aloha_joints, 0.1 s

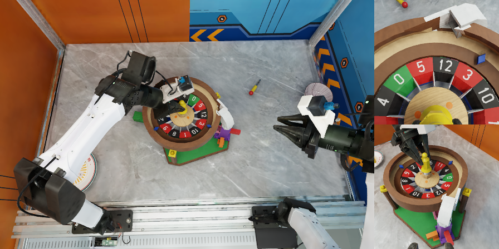R joints -15 60 75 -75 -59 -54, 221 -215 336, 48 76 -45, 84 -54 -2, 20. L joints -27 100 89 -48 36 43, 338 31 212, 11 -70 -70, -98 -18 2, 24. Camera 33 21 837, 36 -1 -93, -3 -100 0
[-0.465, 1.748, 1.548, -0.844, 0.620, 0.754, 0.26, -0.267, 1.050, 1.313, -1.315, -1.028, -0.943, 0.22]

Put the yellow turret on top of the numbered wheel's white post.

[-0.468, 1.741, 1.537, -0.840, 0.605, 0.745, 0.23, -0.267, 1.050, 1.313, -1.315, -1.028, -0.943, 0.22]
